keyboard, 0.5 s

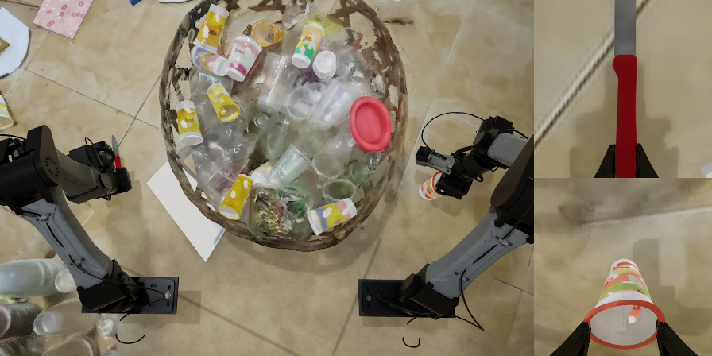R 471 981 239, -4 100 -6, 51 7 85, 60. L -438 1067 266, -8 95 30, 96 0 26, 18. Camera 1085, -1 97 25, 100 1 0

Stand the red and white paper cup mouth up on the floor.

R> x2 L> x18
